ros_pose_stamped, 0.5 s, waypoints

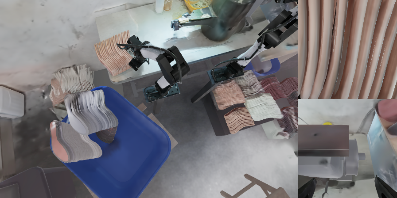R 274 -500 475, 83 0 -55, -1 -100 -1, 92. L 228 313 198, 23 9 -97, 55 -83 5, 92. Camera -261 396 1181, 23 -8 -97, -28 -96 1
right_pose: {position: {x: 0.2744, y: -0.4999, z: 0.4747}, orientation: {x: -0.881, y: 0.006, z: -0.473, w: 0.004}}
right_gripper: {position: 0.0918}
left_pose: {position: {x: 0.2281, y: 0.3126, z: 0.1982}, orientation: {x: -0.949, y: -0.290, z: -0.122, w: 0.011}}
left_gripper: {position: 0.0918}

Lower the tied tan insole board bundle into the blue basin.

right_pose: {position: {x: 0.2744, y: -0.4999, z: 0.4748}, orientation: {x: -0.881, y: 0.006, z: -0.473, w: 0.004}}
left_pose: {position: {x: 0.2732, y: 0.3783, z: 0.2076}, orientation: {x: -0.977, y: -0.154, z: -0.147, w: 0.020}}
